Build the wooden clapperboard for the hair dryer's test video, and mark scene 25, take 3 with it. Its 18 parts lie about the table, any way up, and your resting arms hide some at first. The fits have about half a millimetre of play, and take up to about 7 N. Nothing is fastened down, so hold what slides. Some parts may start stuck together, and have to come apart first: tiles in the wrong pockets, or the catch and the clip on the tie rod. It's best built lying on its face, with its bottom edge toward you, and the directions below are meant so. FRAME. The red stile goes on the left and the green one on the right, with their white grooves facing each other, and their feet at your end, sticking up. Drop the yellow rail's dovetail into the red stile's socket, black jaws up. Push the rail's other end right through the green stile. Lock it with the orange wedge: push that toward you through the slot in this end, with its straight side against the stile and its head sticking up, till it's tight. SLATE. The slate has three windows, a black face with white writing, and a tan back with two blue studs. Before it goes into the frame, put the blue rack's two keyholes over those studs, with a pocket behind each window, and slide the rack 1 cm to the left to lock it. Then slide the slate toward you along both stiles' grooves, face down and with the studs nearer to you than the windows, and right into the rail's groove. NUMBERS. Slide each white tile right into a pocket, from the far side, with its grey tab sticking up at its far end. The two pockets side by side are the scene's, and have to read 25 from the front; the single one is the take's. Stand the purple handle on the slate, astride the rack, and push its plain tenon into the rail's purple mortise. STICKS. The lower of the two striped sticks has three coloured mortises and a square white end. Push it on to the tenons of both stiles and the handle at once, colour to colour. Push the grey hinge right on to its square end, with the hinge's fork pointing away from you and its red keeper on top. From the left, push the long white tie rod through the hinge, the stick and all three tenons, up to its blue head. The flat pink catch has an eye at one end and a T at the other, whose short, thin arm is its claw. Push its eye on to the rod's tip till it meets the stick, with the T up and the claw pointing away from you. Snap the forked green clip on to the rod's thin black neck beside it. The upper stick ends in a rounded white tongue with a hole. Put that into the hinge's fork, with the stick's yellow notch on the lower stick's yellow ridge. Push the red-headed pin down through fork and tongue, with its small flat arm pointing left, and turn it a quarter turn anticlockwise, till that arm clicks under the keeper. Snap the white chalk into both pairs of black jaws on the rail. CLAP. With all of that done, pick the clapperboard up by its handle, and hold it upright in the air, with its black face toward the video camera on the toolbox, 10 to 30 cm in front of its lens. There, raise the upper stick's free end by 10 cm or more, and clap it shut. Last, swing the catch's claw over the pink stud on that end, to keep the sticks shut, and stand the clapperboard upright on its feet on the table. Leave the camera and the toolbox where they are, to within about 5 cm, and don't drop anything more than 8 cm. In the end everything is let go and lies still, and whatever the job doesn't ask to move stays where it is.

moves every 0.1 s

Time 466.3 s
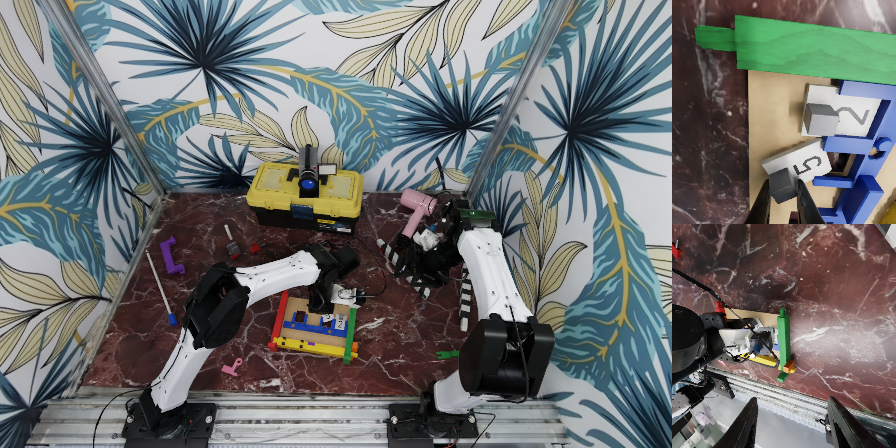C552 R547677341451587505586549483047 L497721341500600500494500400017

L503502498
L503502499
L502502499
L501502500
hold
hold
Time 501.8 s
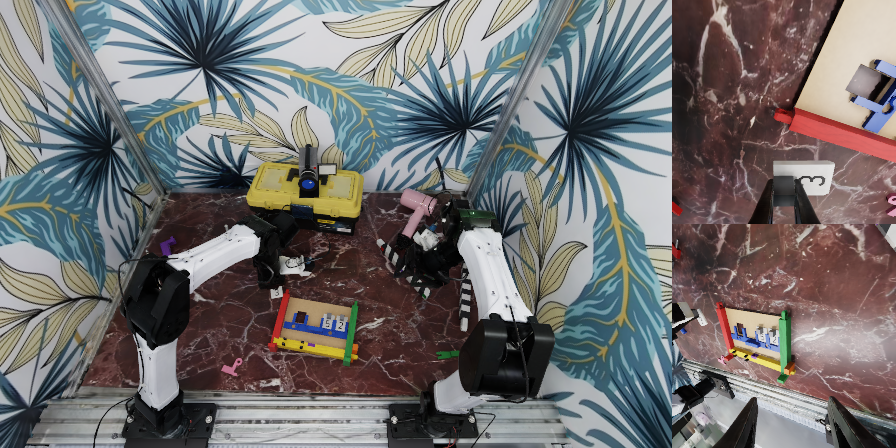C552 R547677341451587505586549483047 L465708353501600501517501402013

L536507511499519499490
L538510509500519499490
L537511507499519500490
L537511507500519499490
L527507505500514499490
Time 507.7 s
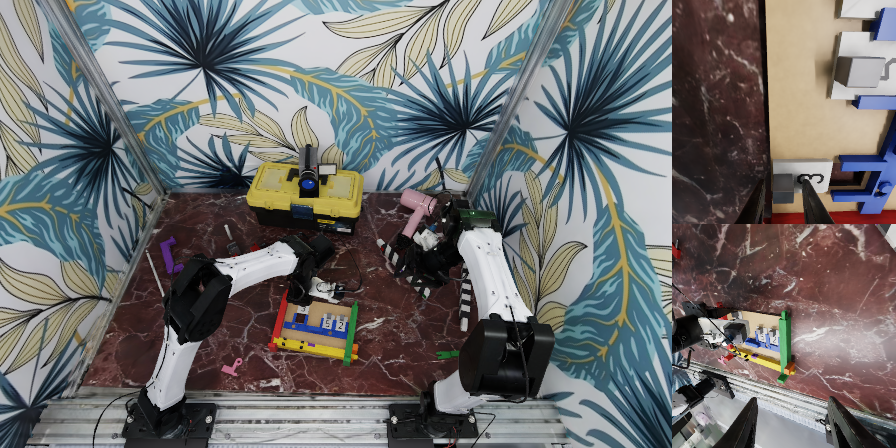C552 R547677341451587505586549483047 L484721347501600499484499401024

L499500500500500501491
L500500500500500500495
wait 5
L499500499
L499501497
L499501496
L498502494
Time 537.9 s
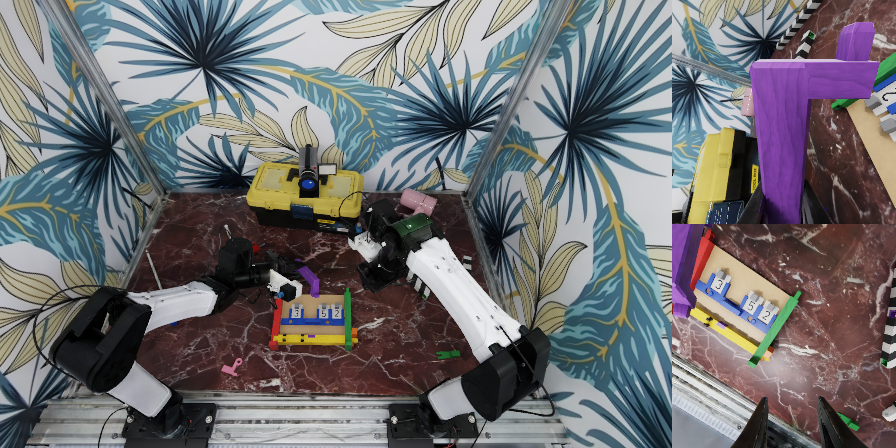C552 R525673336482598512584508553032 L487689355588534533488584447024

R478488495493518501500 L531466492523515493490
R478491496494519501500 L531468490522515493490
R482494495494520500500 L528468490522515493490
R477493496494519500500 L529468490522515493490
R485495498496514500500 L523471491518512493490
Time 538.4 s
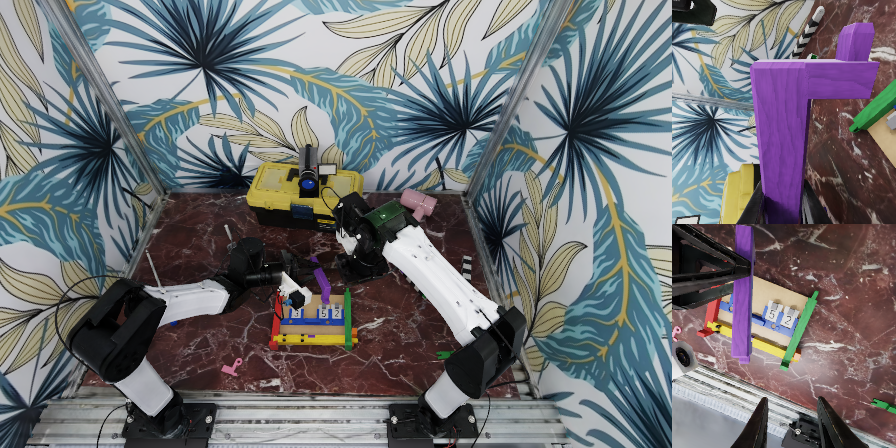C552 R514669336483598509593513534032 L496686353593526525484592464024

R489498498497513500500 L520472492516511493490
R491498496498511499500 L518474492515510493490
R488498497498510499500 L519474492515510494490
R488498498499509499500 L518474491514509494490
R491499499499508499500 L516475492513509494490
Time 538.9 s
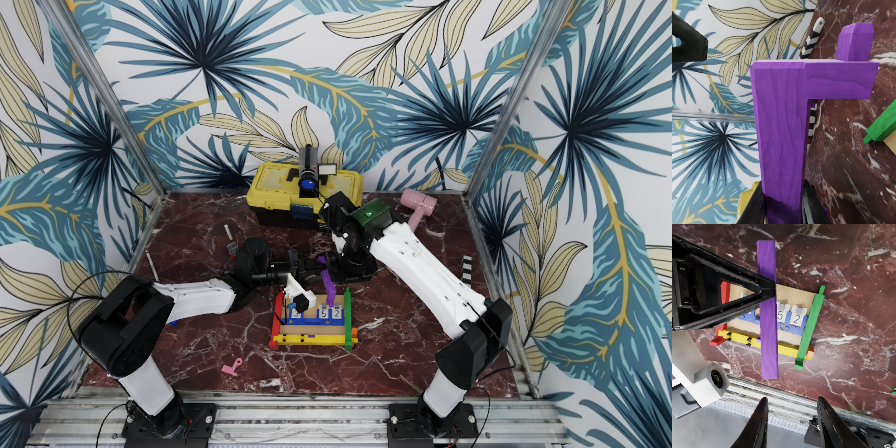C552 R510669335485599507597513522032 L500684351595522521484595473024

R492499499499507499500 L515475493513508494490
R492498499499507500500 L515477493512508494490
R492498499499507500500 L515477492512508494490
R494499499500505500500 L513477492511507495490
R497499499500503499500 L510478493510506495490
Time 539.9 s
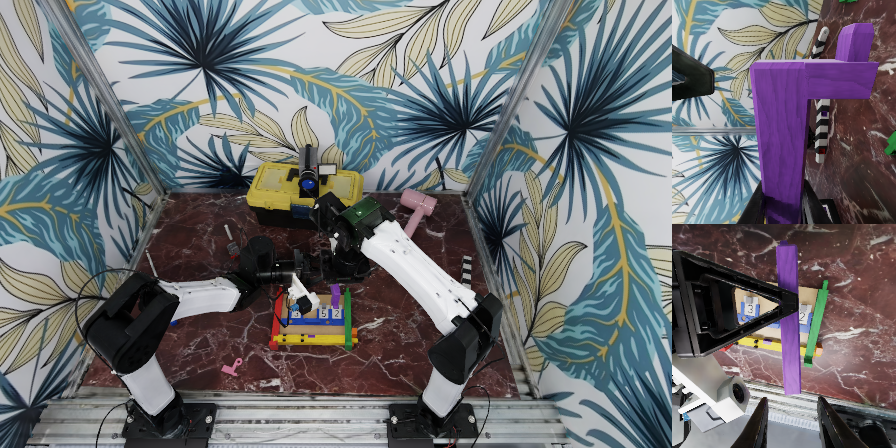C552 R507669335486599506598513514032 L504680350597517516485598483024

L504487496505502497490
L501492498503501498490
L500495499
L499497500
L499498500
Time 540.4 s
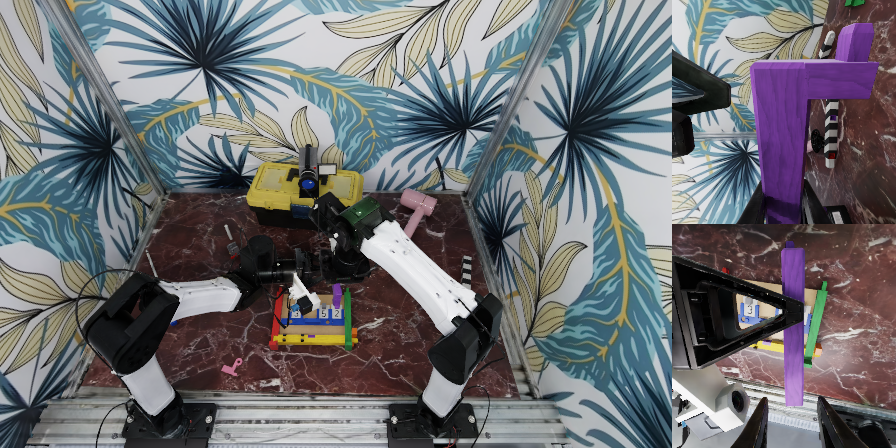C552 R507669335486599506598513514032 L505678349598515514487598487024

L499498500
L499498500
L499498500
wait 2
L499502501
L499502501
L499502501
L499502500
R499507501 L499502500
R498512501 L500502500
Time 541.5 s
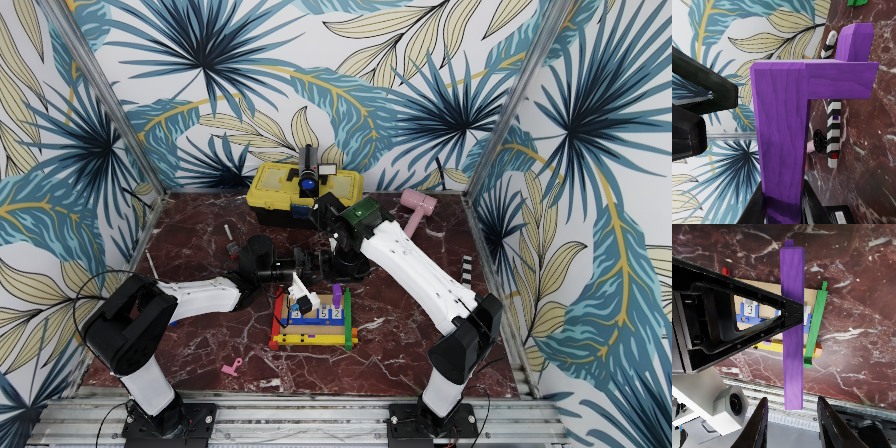C552 R507669335487599506598512514032 L505677349598514514488598488024

R498517501501500501500 L499502500
R499514501 L499502500
R498510502 L499502500
R498504503503500503500 L500502500
R499505502503500503500 L500502500
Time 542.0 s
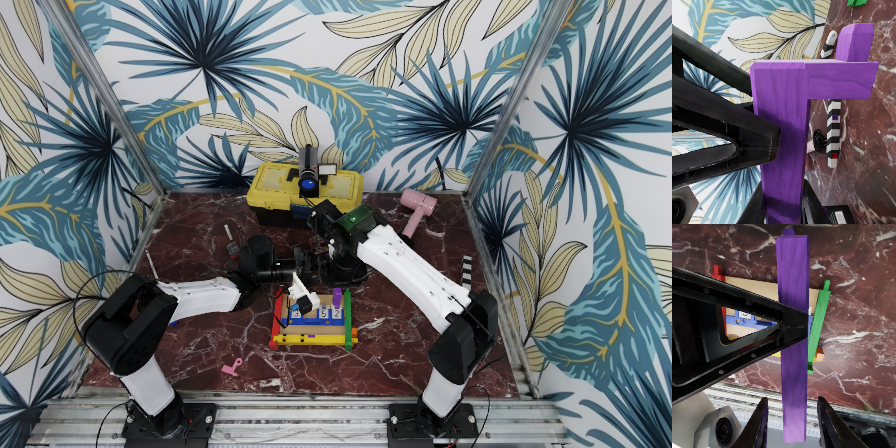C552 R506675336488599505598512514032 L505677349598514515488598488024

R500505501502500502500
R500505500502500502500
R500504500502500503500
R500503500502500502500
R501499500502500502500
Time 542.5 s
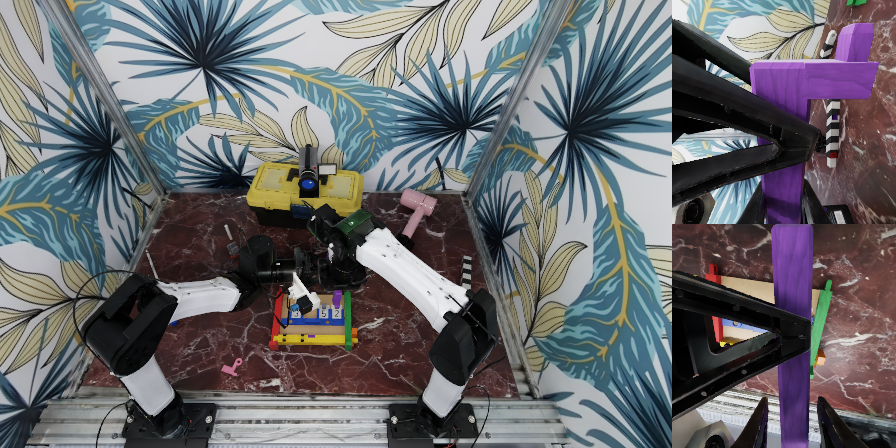C552 R506678336488599505598511514032 L505677349598514515487598487024

R501497500502500503500
R501497499502500502500
R501497499502500502475
R502497498502500502475
R502497499501500502487
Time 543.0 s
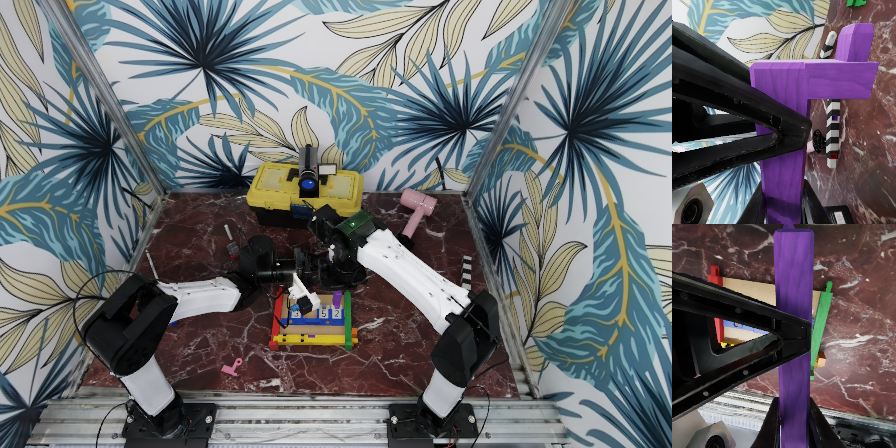C552 R506678335487599506598512514016 L505677349598514514487598487024

R501497499501500501492
R500497500501500501492
R500497501501500501492
R500498501
R500498501
R500498501 L499502500
L499502500
L499502500
L499503500
L500503500
L499503500
L499503500
L500503500
L500503500
L500503500
L500503500
L499503500499500501518
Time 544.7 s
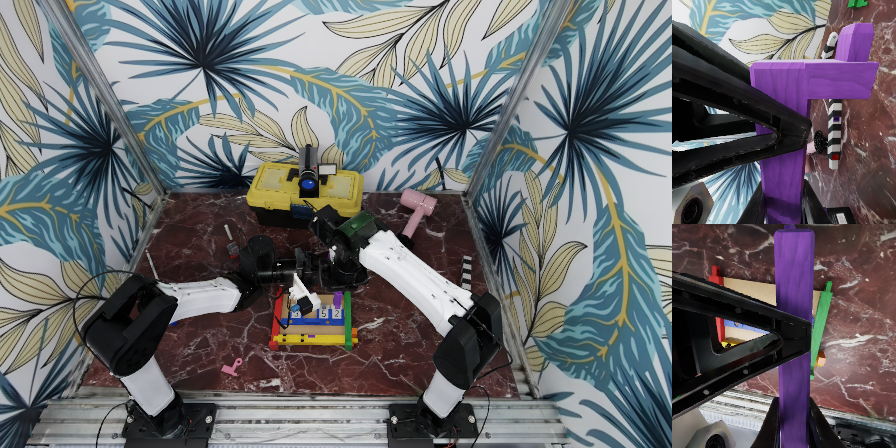C552 R506678335486599506598513514016 L506677349598514514488599488025

L499503500499500501518
L498502500499500501513
L497498501
R499502500 L491497500
R499502500 L485496499
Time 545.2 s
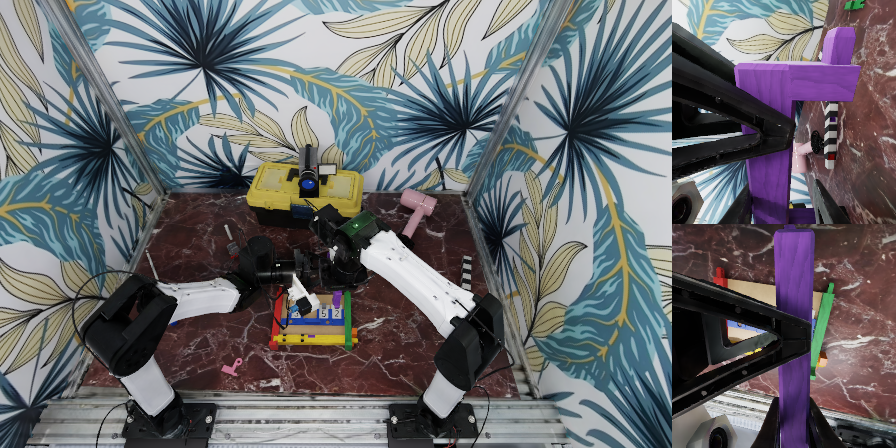C552 R505677335485599507598514515015 L504678348598515514487598486040

R501502500 L478495497
R503502500 L477495496
R503502501 L479495495
R502502501 L488493495503502499500
R501502500 L492488494505503498500
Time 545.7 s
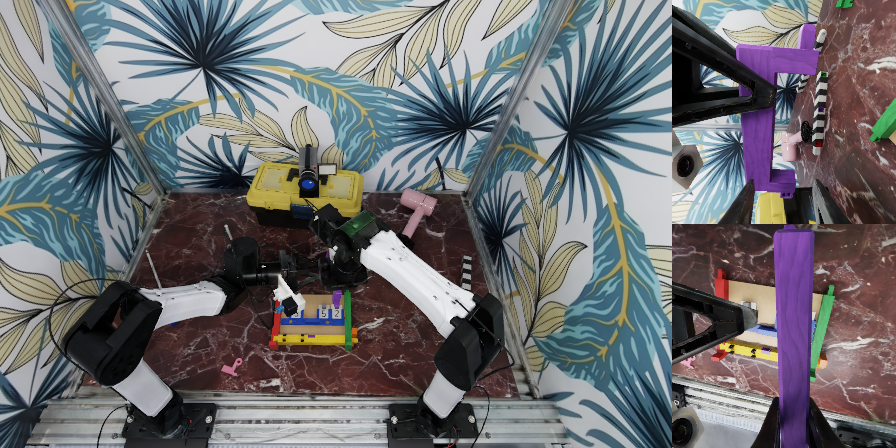C552 R506677336485599508598514515015 L496680348597518516486597481040

R500502500 L494486494506504498500
R500502499 L492485495506504498500
R500502500 L492485496507503498500
R500503500 L493487495506503498500
R499503500 L493488494506503498500
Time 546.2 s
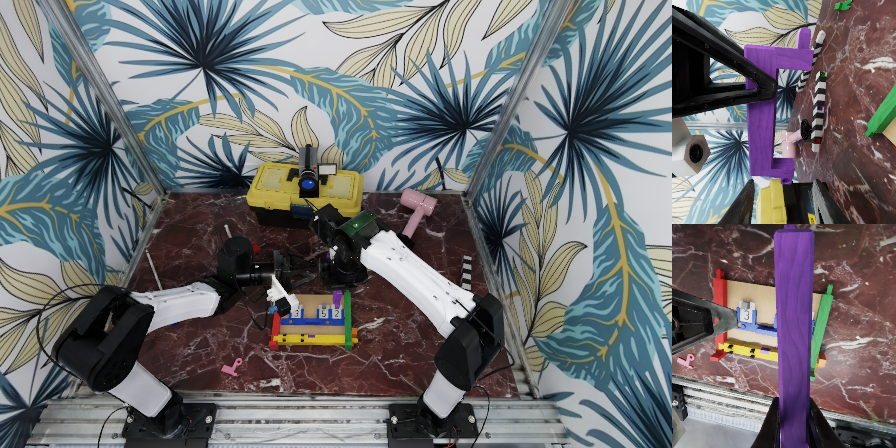C552 R506677336485599508598513515015 L492679348597518516486597481040

R499502500 L494487495506504498500
R499502500 L497487496507503498500
R500502500 L500487496507503498500
L502488496507503498500
L502488496507503498500
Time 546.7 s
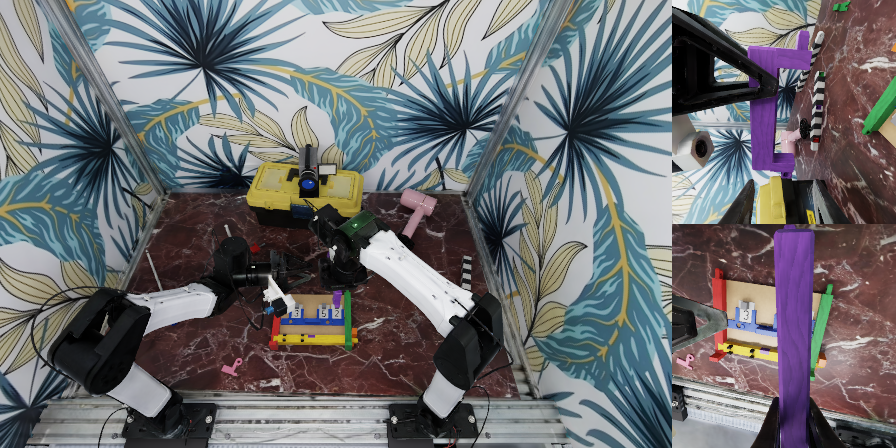C552 R506677336486599508598513514015 L490679347597517516486597481040

L502487497507503498500
L502488497506503498500
L502491498504502498500
L502493500503501498500
L502495501
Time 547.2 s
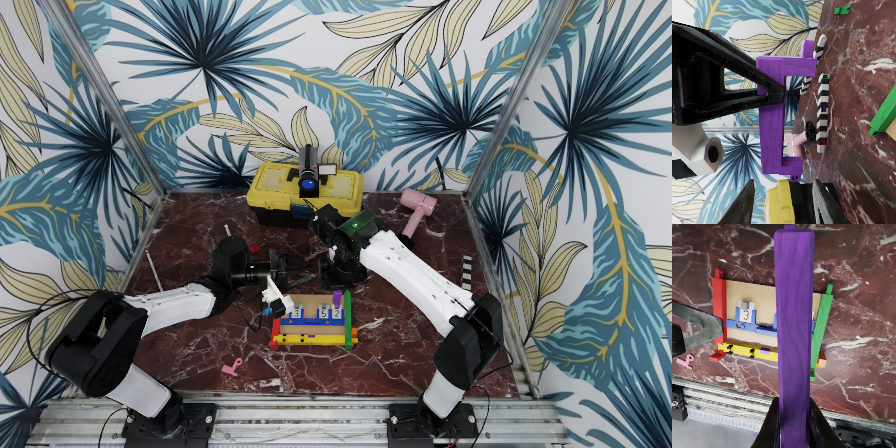C552 R506677336486599508598513514015 L491676346598515514487598486040

L501496501
L501497501
hold
hold
hold
L489499503493495501500
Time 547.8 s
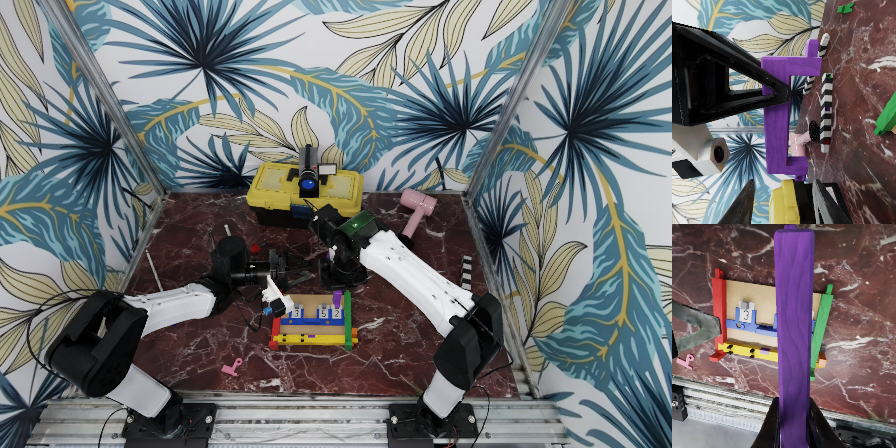C552 R506677336486599508598513514015 L491675347598514515488598487040

L479498505487490503500
L470498505482486504500
L465503505478483505500
L464513504473481505500
L464519503471481506500
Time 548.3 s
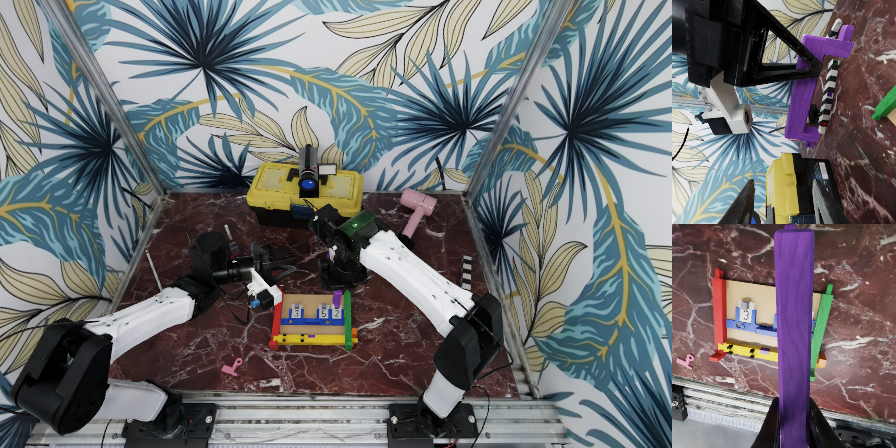C552 R506677336486599508598513514015 L480668348595517528490596473040

L464520503470480505500
L464519502470480505500
R492514499500502498490 L467519500471481504500
R485526499501505496490 L470519499473483504500
R481533498502506495490 L475518500476485503500
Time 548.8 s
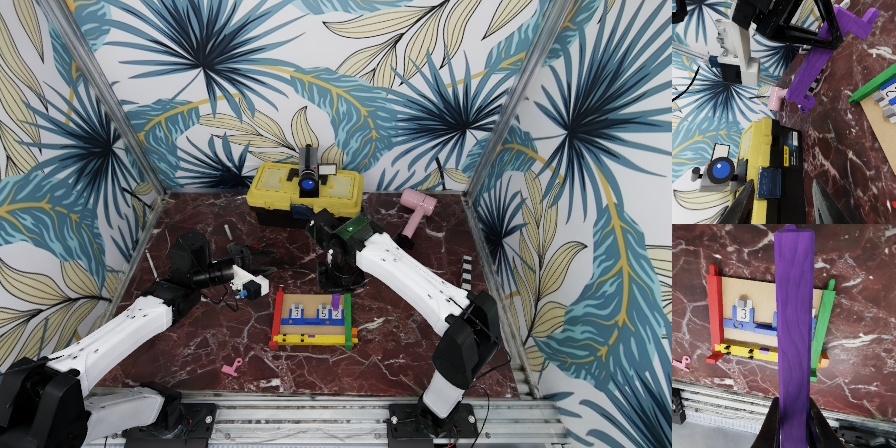C552 R504682334488599506599511513015 L469669349587529541496585448040

R477537501504507495490 L476515500478485503500
R477536504507509495490 L476510501479485502500
R478532506508509496490 L477505501482486502500
R477533506508509496490 L476503501483485501500
R477532507509509496490 L477504500482485501500
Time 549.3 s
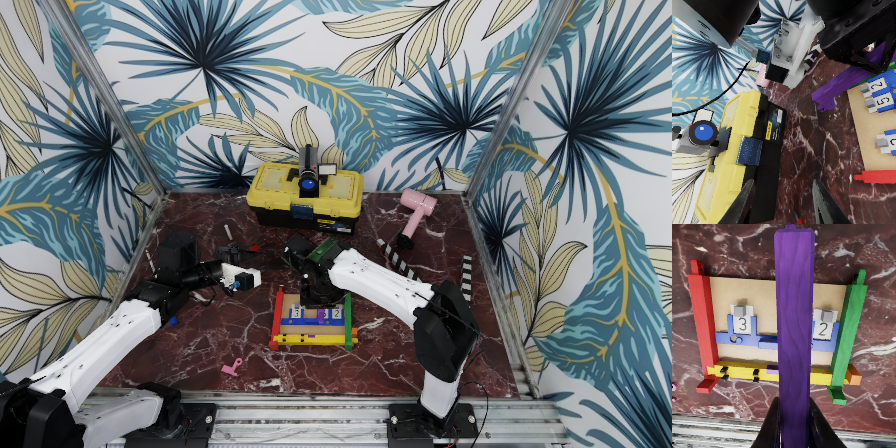C552 R496696333495599509600504506015 L461670349579538547505574433040

R479531506509509496490 L478505500483486501500
R486522505508507497490 L483505500486489501500
R491518506507506498490 L483506500486489501500
R495516507506505499490 L482505499486488501500
R496517506505503499490 L481503499487488501500
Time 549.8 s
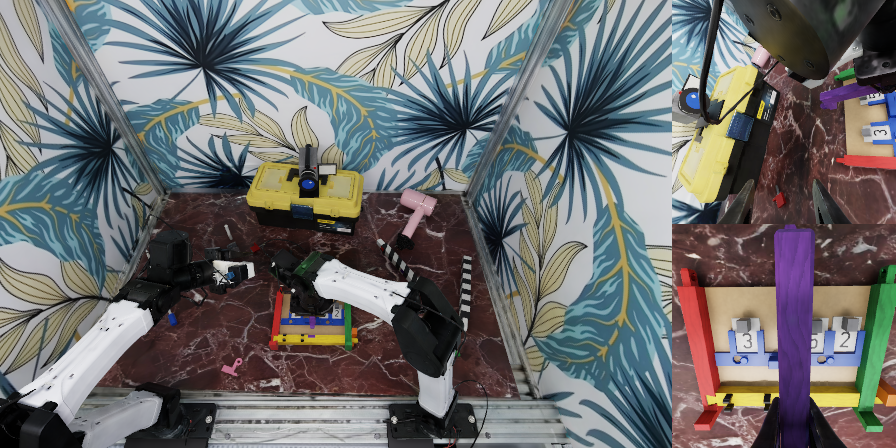C552 R491705333499599514600501500015 L455670349573546551514563424040

R496517503504502498490 L483501499489489501500
R497514503504501498490 L485503499489490501500
R497512503504501499490 L486503499489490501500
R499511503503500499490 L486503499489491501500
R500511503503500498490 L485502499490491500500
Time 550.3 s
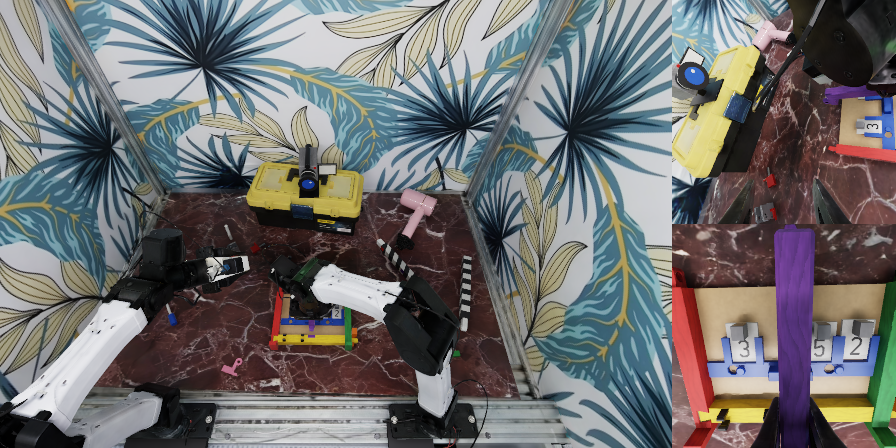C552 R490710333499599515600501498016 L451669349568551553521556420040

R499511503503500498490 L485502499490491500500
R500511502503500498490 L487502499491492501500
R500508502503500498490 L491502499493494501500
R501505502503500498490 L494502499495495501500
R500502502503500498490 L495504499496496501500
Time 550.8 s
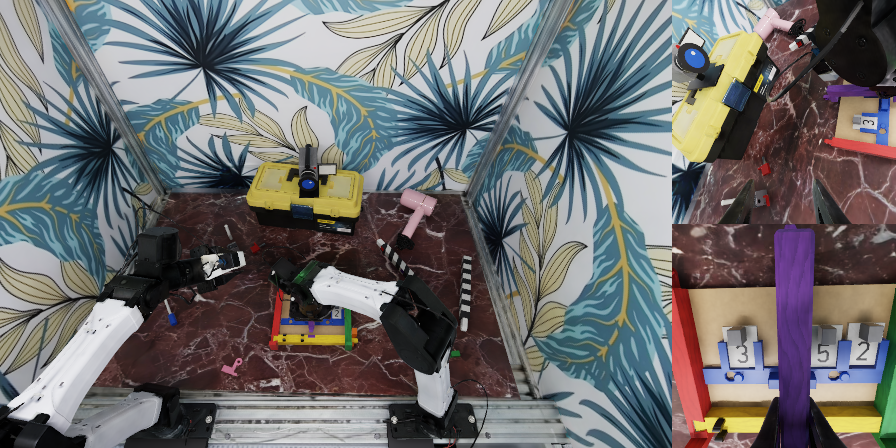C552 R490712334499599516600502498016 L448669349565554554526551418040

R501502502502500498490 L496503499497497501500
R501502501502500498490 L496502500498498501500
R501502501502500498490 L497502500
R501502501 L498500500
R501502500
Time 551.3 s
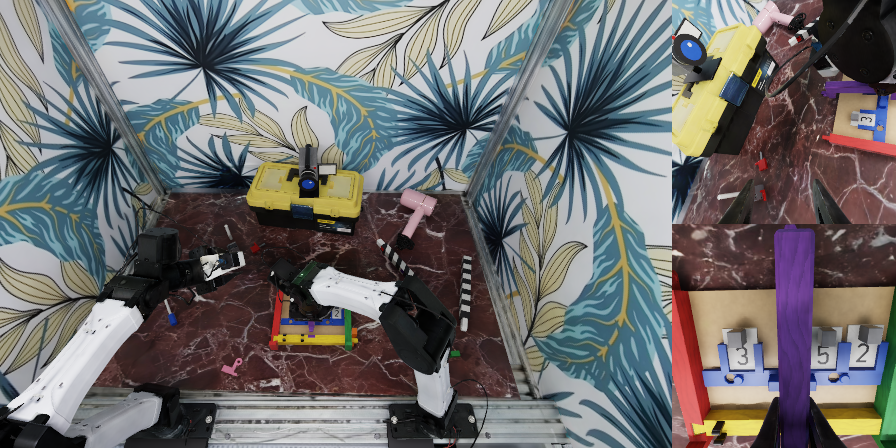C552 R490713334500599517600501499016 L447670348563556554527549417040

hold
hold
hold
hold
hold
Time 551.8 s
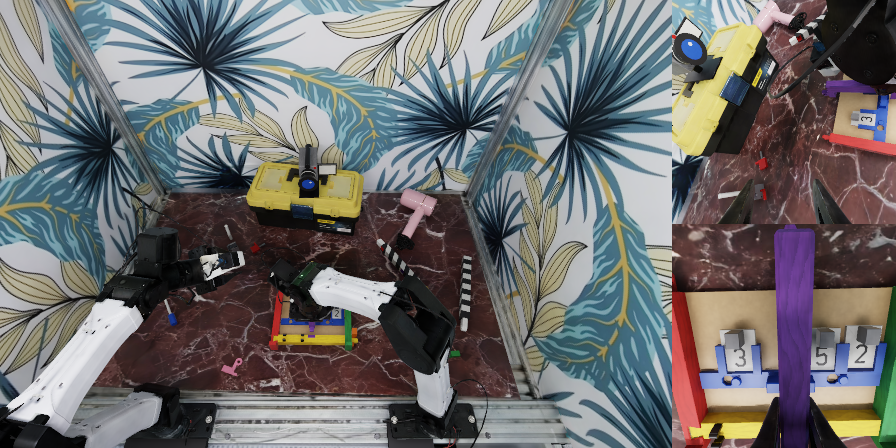C552 R490713334500598518600500498016 L447670348563556554527549417040

L499514496495501498460
L499529491490503496460
L499542487485505494482
L502555482481507493500
L504556480481508492500
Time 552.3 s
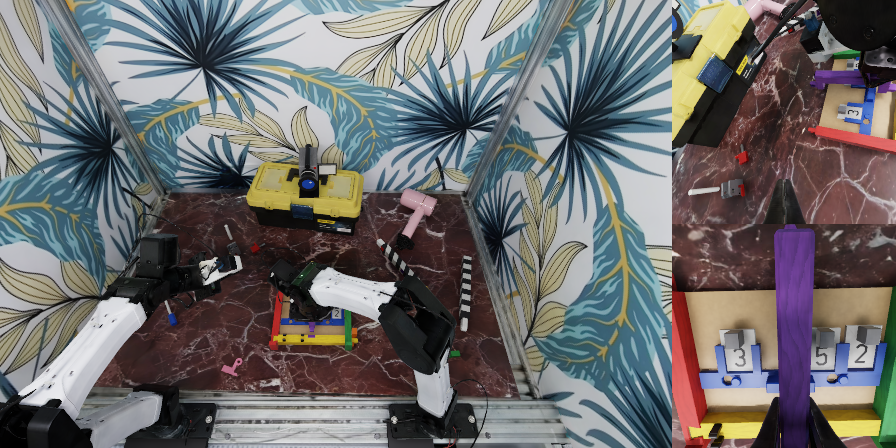C552 R490713334500598518600500498016 L445680346565560546530536412000

L505553479483508491500
L511548478485510489500
L517545477487511488500
L521541476489512488500
L527535475491514488500
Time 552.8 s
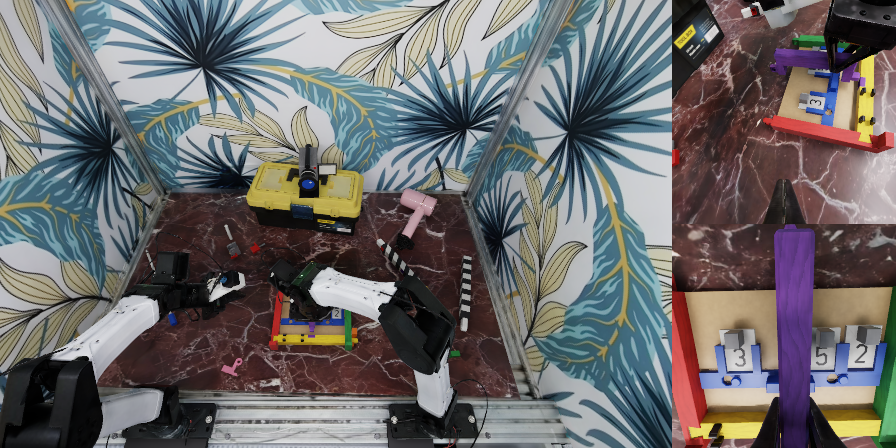C552 R490713334500598518600500498016 L447698340574561529526514405000

L534529474493516488500
L537525473495517489500
L529519477496514491500
L524516480496511492500
L521514482495510492500
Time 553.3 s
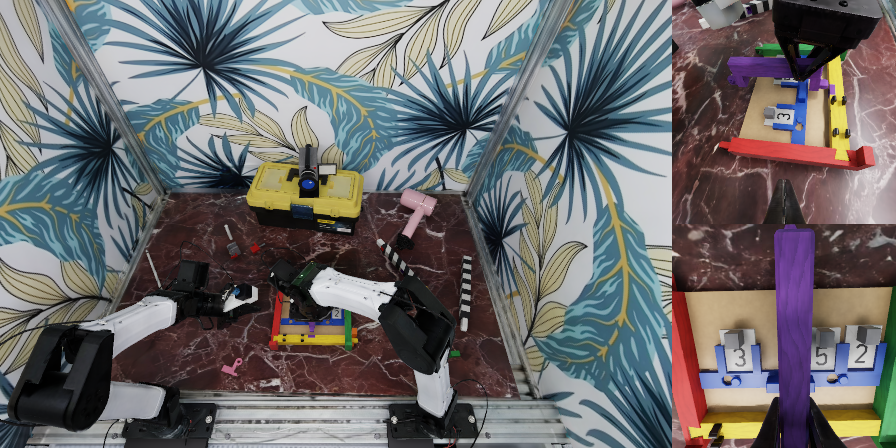C552 R490713334500598518600500498016 L457706334581556515512508401000

L520515480494510493500
L518515480494509494500
L515513481494507494500
L513512481494507495500
L511511482494506495500
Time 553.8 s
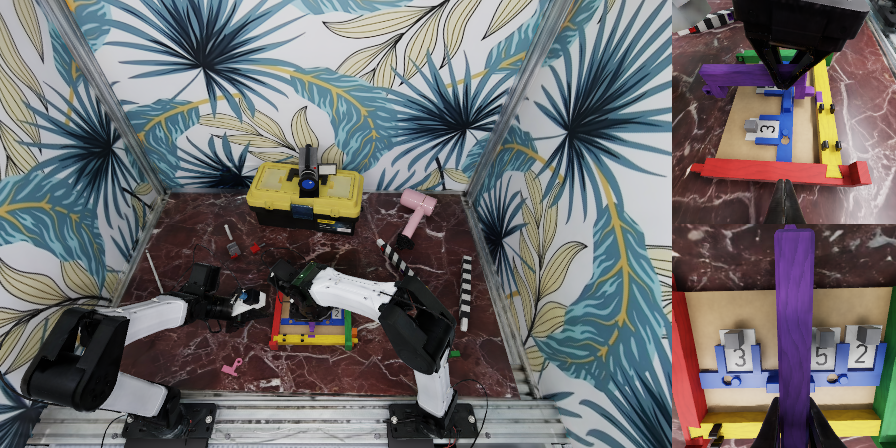C552 R490713334500598518600500498016 L462709332584553507506505400000

L510511482494506496500
L510511482494506496500
L510511481494506496500
L507510482494505496500
L505508483495504497500
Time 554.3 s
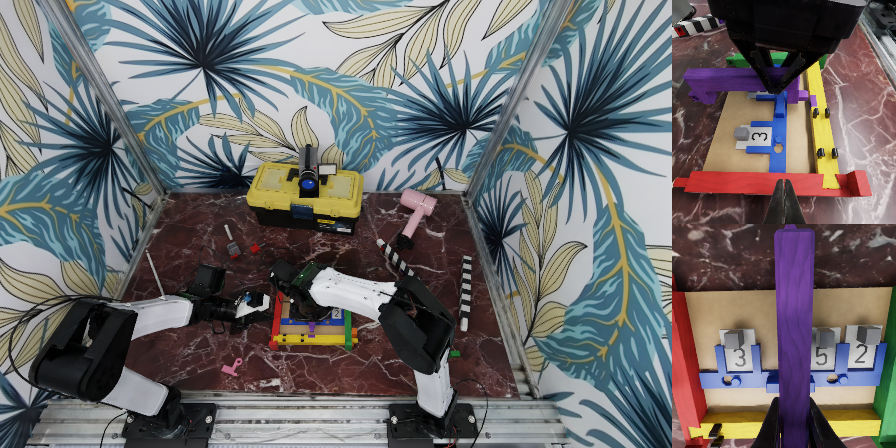C552 R490713334500598518600500498016 L464711331586552504502504400000

L503507484495504497500
L503507484495504498500
L503507484495504498500
L503507484495504498500
L502507486495503498500
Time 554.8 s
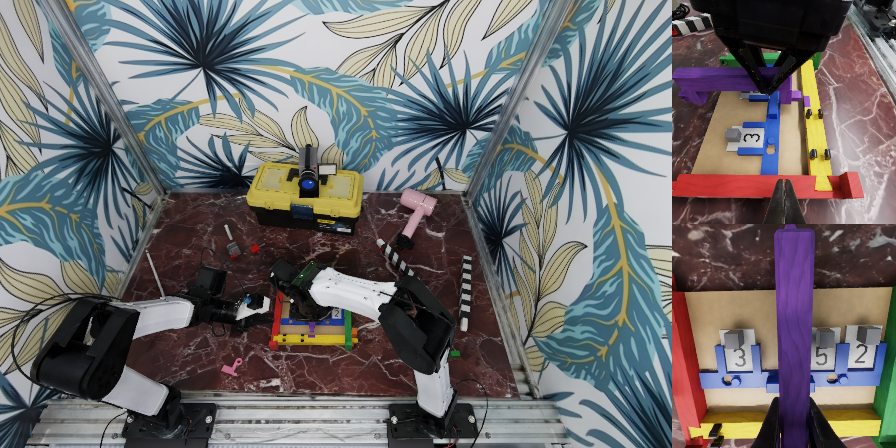C552 R490713334500598518600500498016 L465712328586551501501501400000

L501504491497502499500
L501501496
hold
hold
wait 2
L500506501
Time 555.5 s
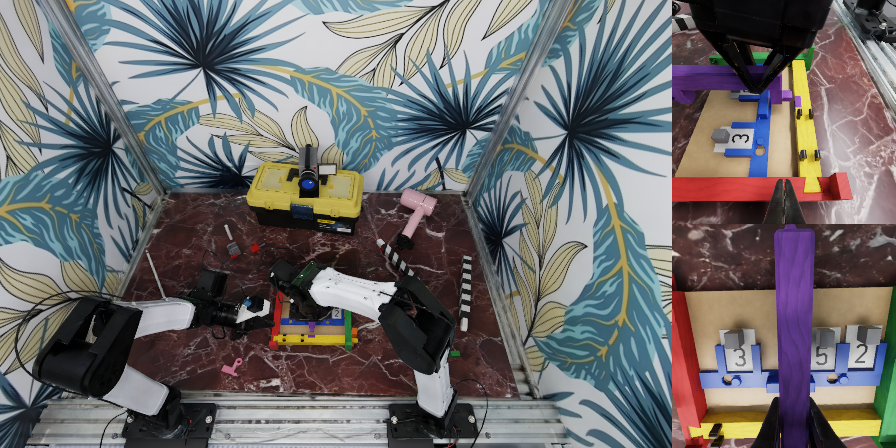C552 R490713334500598518600500498016 L465713327587550499499499400000

L500510501
L500512500
L500511501
L500509502
L501508503
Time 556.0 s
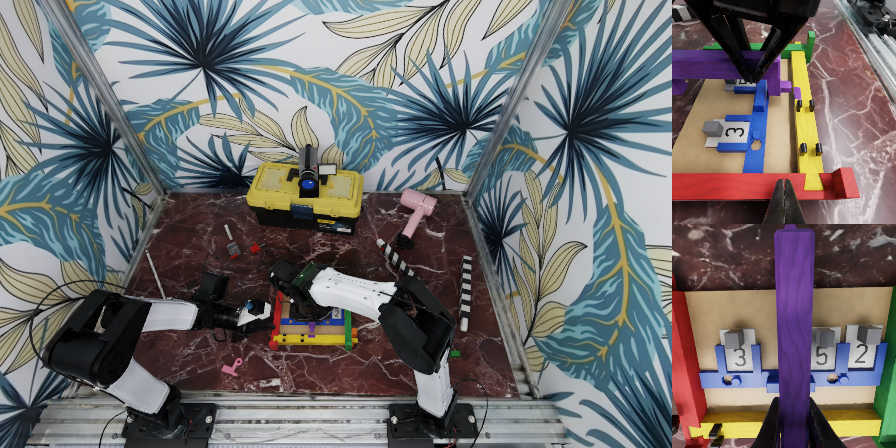C552 R490713334500598518600500498016 L465717326587550498499498400000

L500508502
L500509502
L500508502
L499508502
L498508501
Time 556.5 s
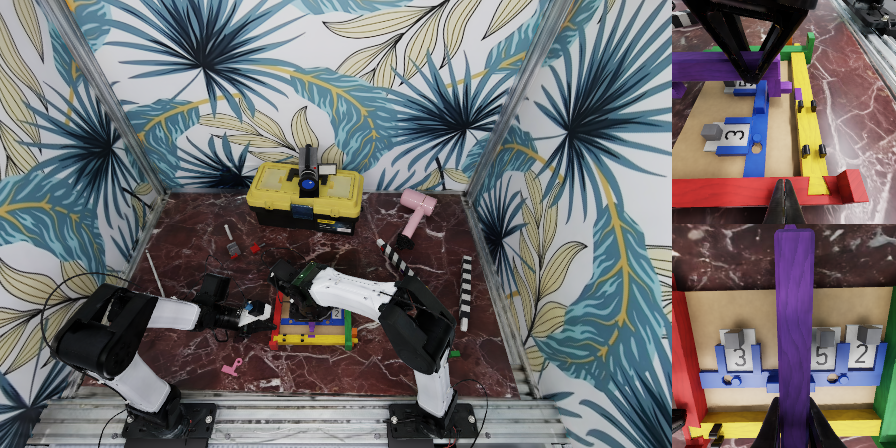C552 R490713334500598518600500498016 L466718327588547498498500400000

L497508501500499503500
L497508501500499503500
L497508501500498503500
L497508501499498504500
L496507500499498504500
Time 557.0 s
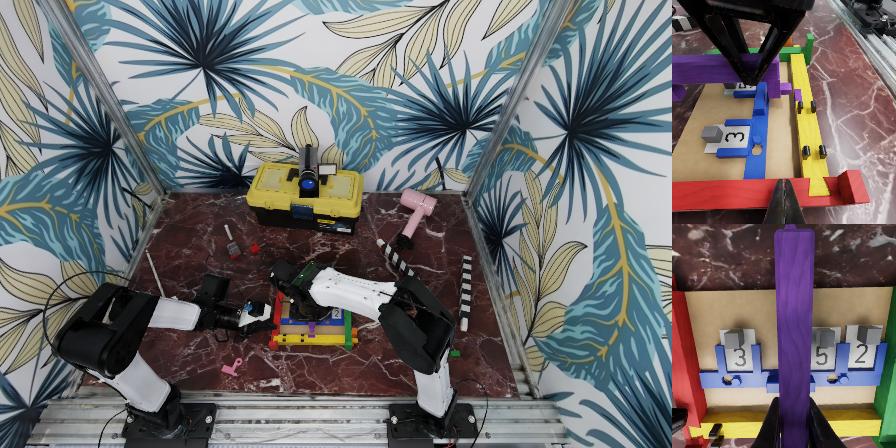C552 R490713334500598518600500498016 L466718327589546498497501400000

L496507500498498504500
L497507500498498504500
L497506500498498503500
L497506500498498503500
L497506500498498503500
L497506499499499503500
L498506499499499503500
L498506499499499503500
L497506499498499503500
L497506500498498503500
L497506500499498503500
L498506500499499503500
R500503500 L497506499499499503500
R500506500500500499490 L497506500499499503500
R500508499 L497506500498499503500
R499509499 L498506500499499503500
R499510499501500499490 L498505500499499503500
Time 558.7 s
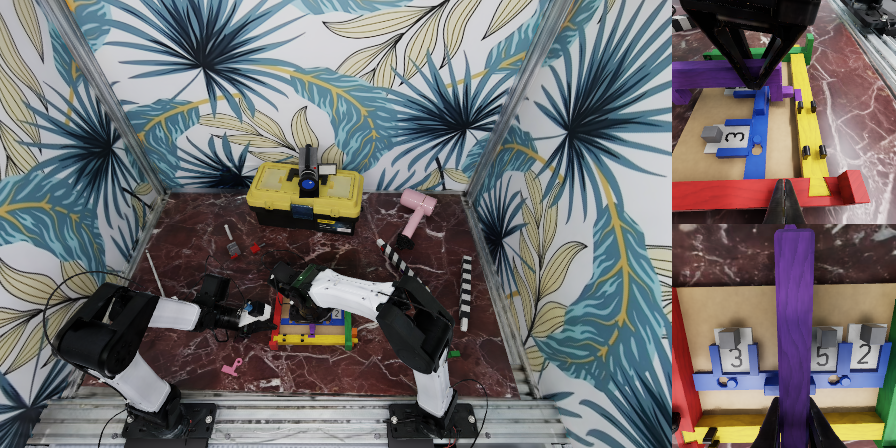C552 R491715333501599517600499499016 L466718327589546498497501400000

R499509500 L498506500499499503500
R499506501 L498506500499499503500
R499504502 L498505500499499503500
R500502502 L497506500499498503500
R500502502 L497506500499498503500
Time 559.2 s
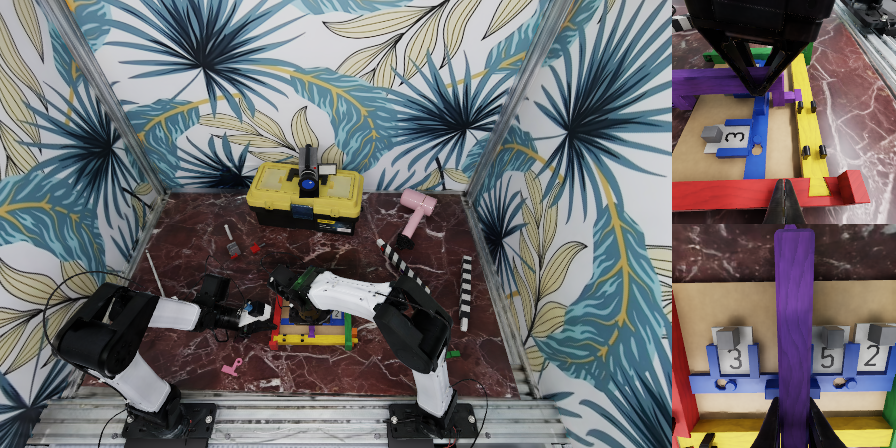C552 R490716333501599517600499499016 L466718327589546498497501400000

R500502502 L497506500499498503500
R501502502 L497506500499499503500
R501501502 L497506500499499503500
R501500502 L497506499498499503500
R501500502 L498506500499499503500
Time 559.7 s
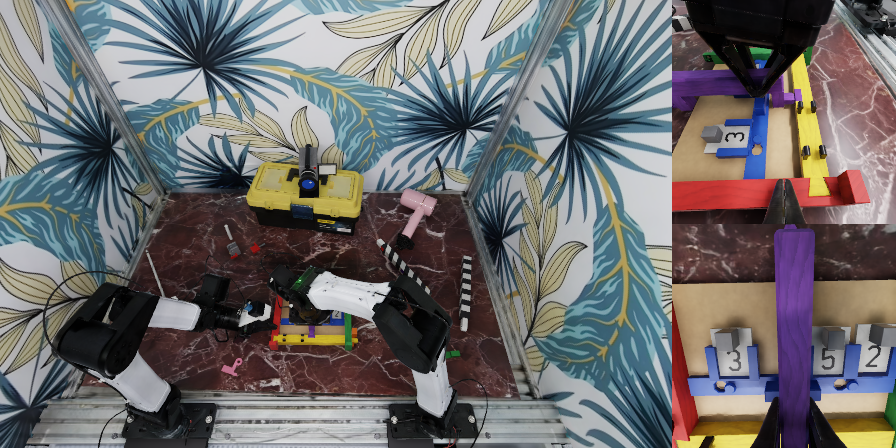C552 R490717333501598517600499499016 L466718327589546498497501400000

L498505500499499503500
L498505500499499503500
L497506500499498503500
L497505500499498503500
L497506500499499503500
R500500498 L497506499499499503500
R500500497 L498506499499499503500
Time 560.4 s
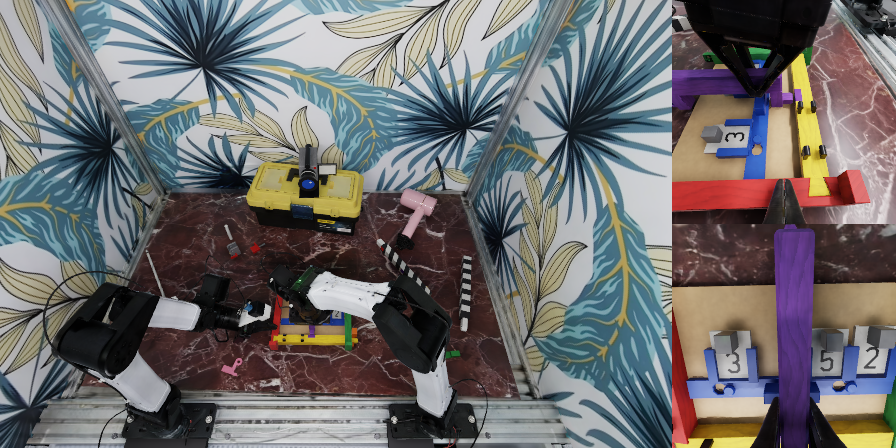C552 R490717333502598518600499499016 L466718327589546498497501400000

R500500495 L498506500499499503500
R500500494 L498506500499499503500
R500499495 L497506500498498503500
R500499494 L497506500498498503500
R500499494 L497506500498498503500
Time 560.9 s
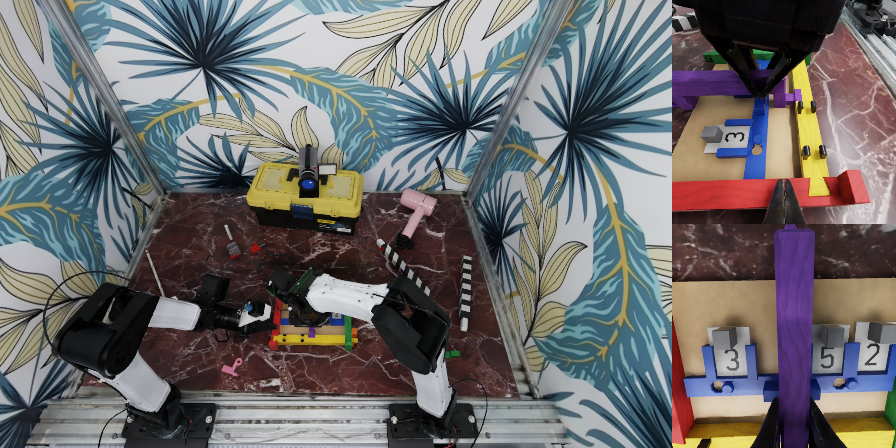C552 R490717333503598519600497499016 L466718327589546498497501400000

R500499494 L497506499499499503500
R500499494 L497506499499499503500
R500499494 L498506499498499503500
R500499494 L498506499499499503500
R500499494 L498506500499499503500
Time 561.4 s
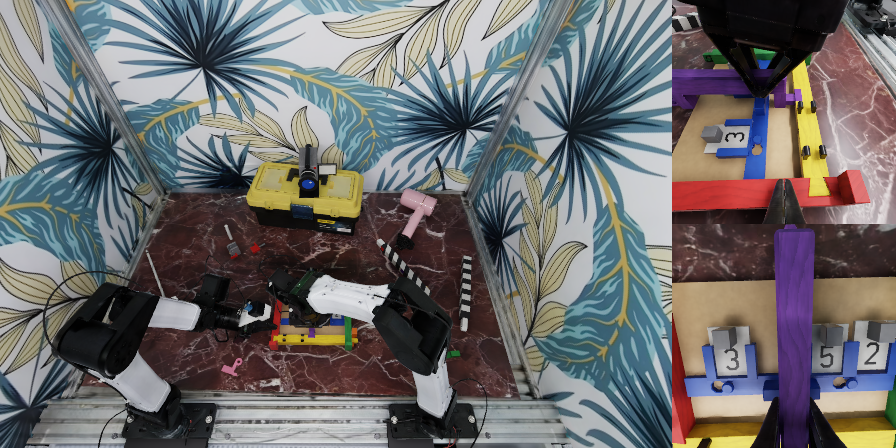C552 R490717332502598520600498498016 L466718327589546498497501400000

R500499495 L497506500499498503500
R500499496 L497506500498498503500
R501499497 L497506500498498503500
R501499497 L497506500499499503500
R501499498 L497506499499499503500
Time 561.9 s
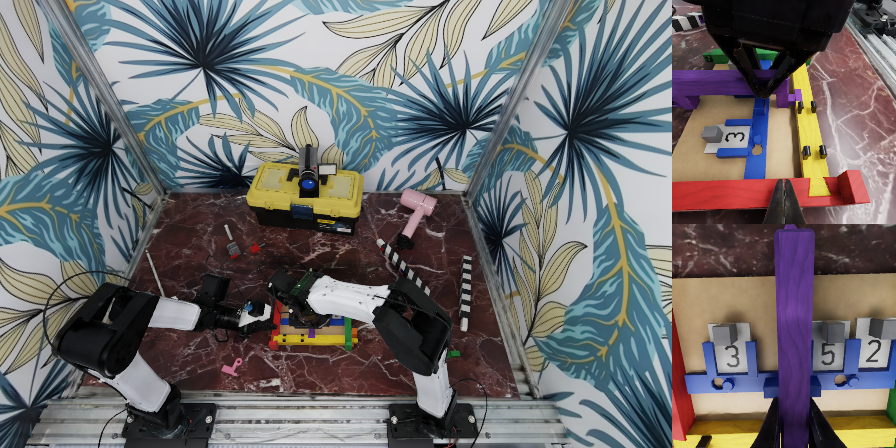C552 R490717332502598519600498498016 L466718327589546498497501400000

R501499498 L498506499499499503500
L498506499499499503500
L497506500499499503500
L497506500498498503500
L497506500498498503500
L498506499499499503500
L498506499499499503500
L497506499499499503500
L497506500498498503500
R500499498500500499490 L497506500498498503500
R500499495 L497506499498499503500
R500500494499500499490 L497506499499499503500
R500500495 L498506500499499503500
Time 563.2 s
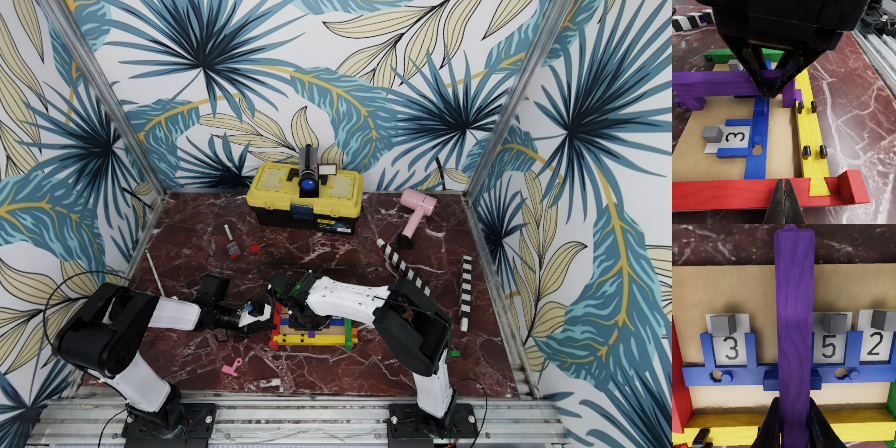C552 R490717330502598518600498499016 L466718327589546498497501400000

R500500496 L498506500499499503500
R500500497 L498506500499499503500
R500500497 L497506500499498503500
R500500497 L497506500499498503500
R500500497 L497506500498498503500
R500499498 L497506499499499503500
L497506499499499503500
L498506499499499503500
L498506499498499503500
L497506499498499503500
L497506500498498503500
L498505500499499503500
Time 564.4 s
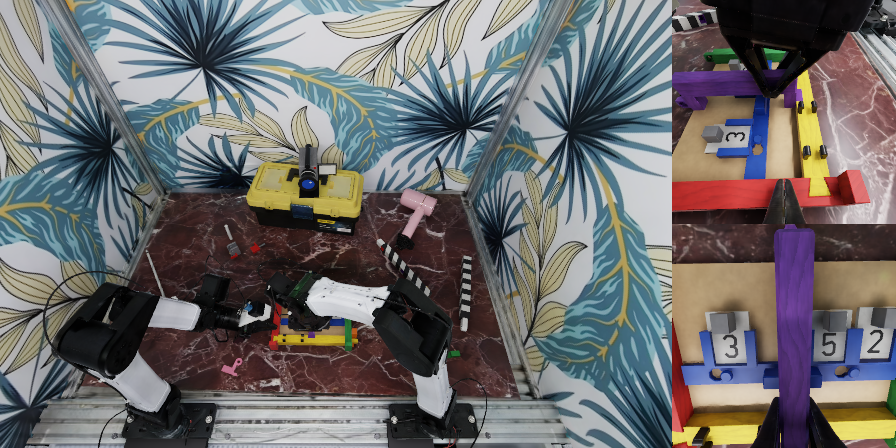C552 R490717330503598518600498498016 L466718327589546498497501400000

R500500500 L498506500499499503500
L497506500499499503500
L497506500499498503500
L498505500499499503500
R500500501500500500539 L498506500499499503500
